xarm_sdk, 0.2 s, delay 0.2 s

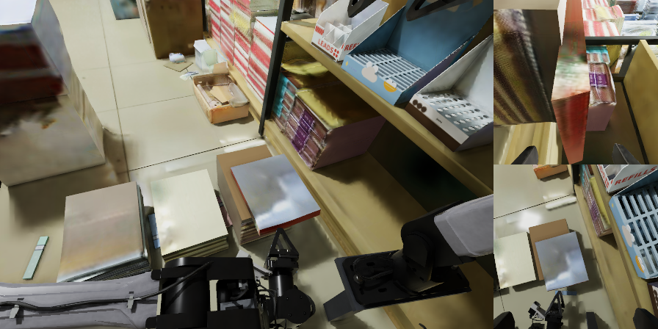R 275 -260 657, 51 2 -86, -2 -100 -3, 92. L 159 -165 168, 99 -16 0, 0 -1 100, 59. Camera -81 -2 761, 63 -15 -76, -15 -99 8
right.set_servo_cartesian([274.6, -260.3, 657.2, -178.0, -30.3, -2.1])
right.set_gripper_position(850)
left.set_servo_cartesian([159.0, -165.3, 167.7, 89.9, -0.4, 80.8])
left.set_gripper_position(542)

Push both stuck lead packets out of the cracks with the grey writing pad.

left.set_servo_cartesian([181.1, -167.2, 165.5, 89.9, -0.3, 80.3])
left.set_gripper_position(534)
